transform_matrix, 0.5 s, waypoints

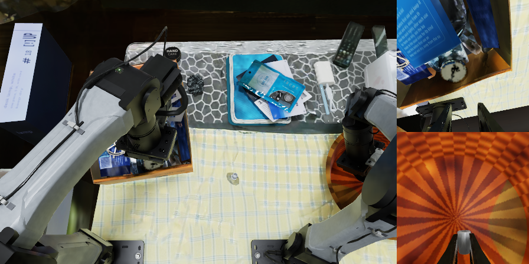R 186 -424 32, -47 -41 -78, -70 71 5, 15. L 206 93 157, -15 -3 -99, -23 -97 6, 32. Camera 52 -2 719, 35 0 -94, -1 -100 0
right matrix: -0.537 -0.702 -0.468 0.186 -0.572 0.711 -0.410 -0.424 0.621 0.047 -0.783 0.032; gripper: 0.015
left matrix: 0.962 -0.231 -0.145 0.206 -0.237 -0.971 -0.025 0.093 -0.135 0.059 -0.989 0.157; gripper: 0.032

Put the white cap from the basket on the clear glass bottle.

right matrix: -0.562 -0.703 -0.436 0.195 -0.558 0.711 -0.427 -0.427 0.610 0.003 -0.792 0.047; gripper: 0.008
left matrix: 0.963 -0.231 -0.138 0.205 -0.236 -0.972 -0.020 0.092 -0.130 0.052 -0.990 0.158
